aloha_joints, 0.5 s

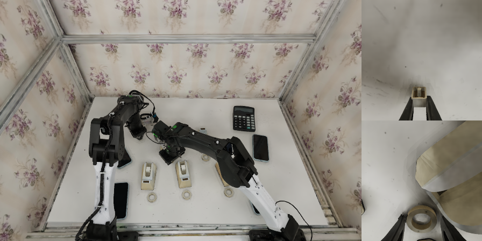R joints 49 144 122 -59 1 9, 340 89 14, 12 11 -99, 65 -76 0, 47. L joints -6 137 114 -66 2 51, 460 248 23, 0 -2 -100, -84 -54 1, 17. Camera -135 59 870, 64 -2 -77, -1 -100 1
[-0.113, 2.394, 1.983, -1.157, 0.030, 0.892, 0.18, 0.853, 2.515, 2.128, -1.036, 0.020, 0.152, 0.51]

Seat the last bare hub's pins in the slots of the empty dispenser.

[-0.129, 2.314, 2.109, -1.351, 0.035, 1.061, 0.12, 0.835, 2.272, 2.124, -1.268, 0.052, 0.280, 0.50]
